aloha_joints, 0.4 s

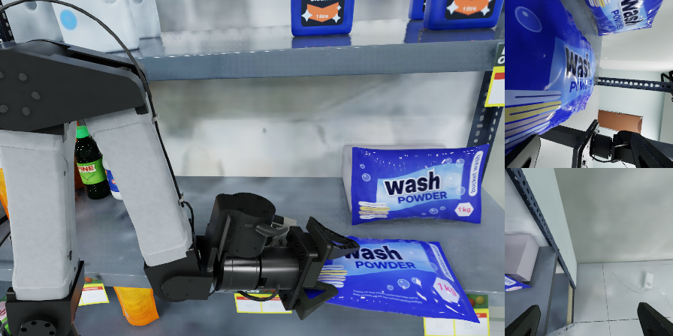R joints -65 92 95 -59 -49 -48, 271 -597 318, 84 -2 -54, -3 -100 -1, 92. L joints -70 104 21 65 -4 -89, 148 -65 76, 39 -87 -31, 9 -30 95, 85. Camera -242 -2 440, 88 14 -45, 13 -99 -6
[-1.223, 1.821, 0.367, 1.136, -0.071, -1.560, 0.92, -1.137, 1.606, 1.664, -1.036, -0.859, -0.833, 1.00]

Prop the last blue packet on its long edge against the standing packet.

[-1.218, 1.850, 0.313, 1.117, -0.040, -1.573, 0.93, -1.137, 1.606, 1.664, -1.036, -0.859, -0.833, 1.00]
